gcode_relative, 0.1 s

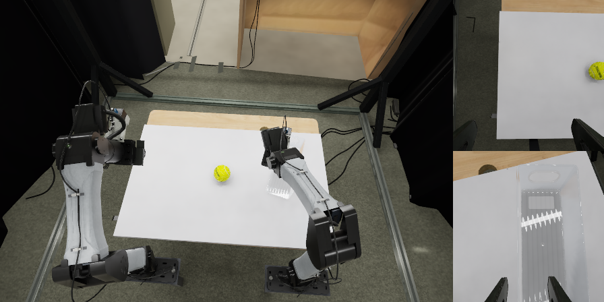R 385 -181 126, 50 -19 -84, -28 -96 5, 40. L 278 293 304, 47 -1 -88, 1 -100 1, 92. Camera -80 -20 962, 50 3 -86, 7 -100 0

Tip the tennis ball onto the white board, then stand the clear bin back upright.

T1 G91 G1 X-0.1 Y-0.3 Z-0.8 A0.0 B0.0 C0.0 S39.6
